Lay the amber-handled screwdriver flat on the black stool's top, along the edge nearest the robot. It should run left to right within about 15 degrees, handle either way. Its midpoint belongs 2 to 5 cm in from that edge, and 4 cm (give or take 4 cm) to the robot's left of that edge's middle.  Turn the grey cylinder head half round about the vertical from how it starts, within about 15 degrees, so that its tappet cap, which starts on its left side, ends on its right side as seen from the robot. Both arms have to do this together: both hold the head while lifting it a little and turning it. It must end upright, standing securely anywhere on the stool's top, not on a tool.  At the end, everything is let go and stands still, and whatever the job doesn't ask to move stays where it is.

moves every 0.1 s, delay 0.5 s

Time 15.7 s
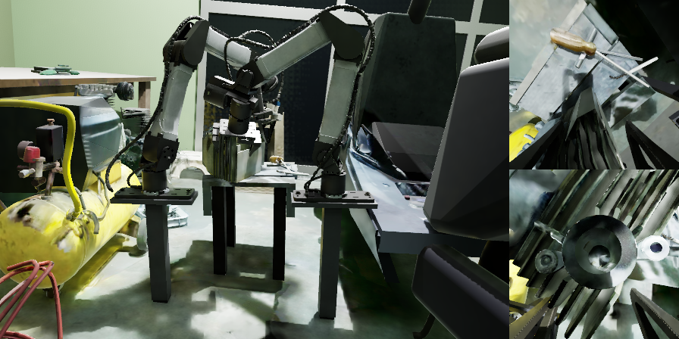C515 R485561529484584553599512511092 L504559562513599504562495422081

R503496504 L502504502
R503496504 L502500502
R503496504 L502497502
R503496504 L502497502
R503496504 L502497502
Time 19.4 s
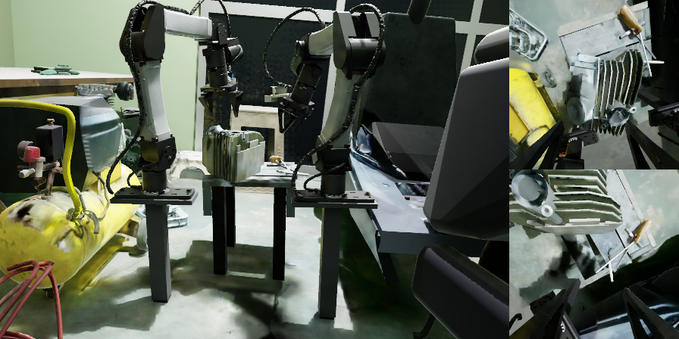C515 R524547543467592519546498589075 L477537549510598515594495466081

R482501514496469502500 L493505477503479504512
R478501509496470501500 L498507480503479504512
R473502503495470500500 L503508484504480504506
R469503500495470499500 L504509486504480504500
R471504499494472498500 L505510488504480505500
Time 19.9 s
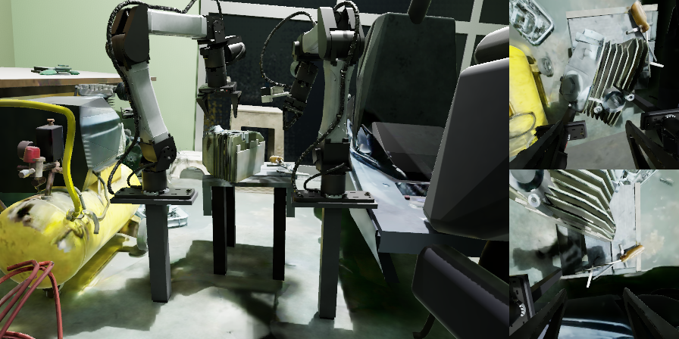C515 R524547557467594507509496600075 L476537539508598519599495484081

R475505498493475498500 L504510490504481505500
R480505496493480499500 L502508494504484504500
R483505494493483499500 L499505496505486504500
R485505493493486499500 L498502498505488503500
R485504493493488499500 L499501498505490503500
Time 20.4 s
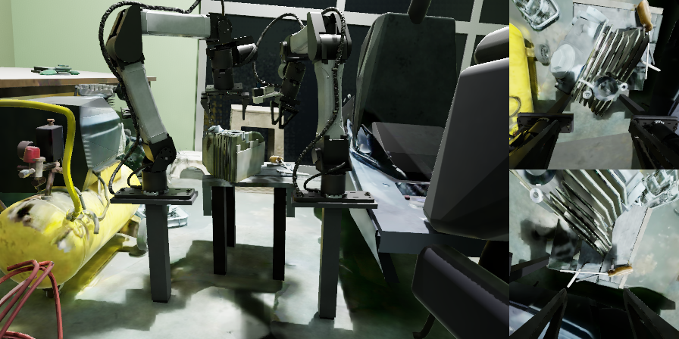C515 R517547565471595496472496596075 L482538530505597522600495501092

R486505493492489499500 L499501499505491503500
R488505492492490500500 L498499499505493503500
R488506492492491500500 L498499499505493503500
R488506492492491500500 L498498499505493503500
R489505492492493500500 L497498501505494503500
